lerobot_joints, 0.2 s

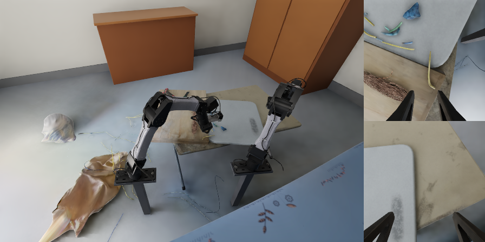R joints -44 101 78 -38 -18 -24, 352 -568 129, 54 -8 -84, -25 -97 -6, 91. L joints -60 119 95 -46 0 17, 240 -101 72, 17 -28 -95, -97 -23 -10, 37. Camera -506 117 853, 73 -7 -68, -9 -100 0
{"right_j1.pos": -43.7, "right_j2.pos": 101.1, "right_j3.pos": 77.8, "right_j4.pos": -37.9, "right_j5.pos": -17.8, "right_j6.pos": -23.9, "right_grip.pos": 99, "left_j1.pos": -60.2, "left_j2.pos": 118.7, "left_j3.pos": 94.8, "left_j4.pos": -46.4, "left_j5.pos": 0.5, "left_j6.pos": 17.2, "left_grip.pos": 40}

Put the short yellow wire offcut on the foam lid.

{"right_j1.pos": -43.7, "right_j2.pos": 101.1, "right_j3.pos": 77.8, "right_j4.pos": -37.9, "right_j5.pos": -17.8, "right_j6.pos": -23.9, "right_grip.pos": 100, "left_j1.pos": -60.4, "left_j2.pos": 119.6, "left_j3.pos": 93.8, "left_j4.pos": -44.4, "left_j5.pos": 0.1, "left_j6.pos": 17.0, "left_grip.pos": 38}
